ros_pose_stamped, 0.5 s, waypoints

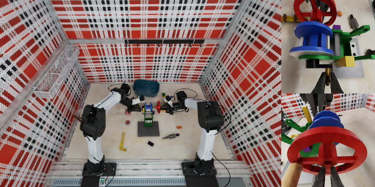R 376 -97 105, -5 97 -25, 99 1 -15, 8. L 353 57 138, -6 -72 -69, -99 -2 10, 8. Camera -125 52 895, 64 0 -77, -1 -100 0
right_pose: {position: {x: 0.3763, y: -0.0972, z: 0.1050}, orientation: {x: -0.589, y: -0.528, z: -0.384, w: 0.475}}
right_gripper: {position: 0.0081}
left_pose: {position: {x: 0.3528, y: 0.0569, z: 0.1376}, orientation: {x: 0.673, y: -0.628, z: 0.244, w: 0.305}}
left_gripper: {position: 0.0080}

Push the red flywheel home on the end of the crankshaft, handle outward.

right_pose: {position: {x: 0.3764, y: -0.0812, z: 0.1050}, orientation: {x: -0.592, y: -0.529, z: -0.379, w: 0.475}}
right_gripper: {position: 0.0000}
left_pose: {position: {x: 0.3502, y: 0.0434, z: 0.1433}, orientation: {x: 0.655, y: -0.637, z: 0.259, w: 0.312}}
left_gripper: {position: 0.0000}
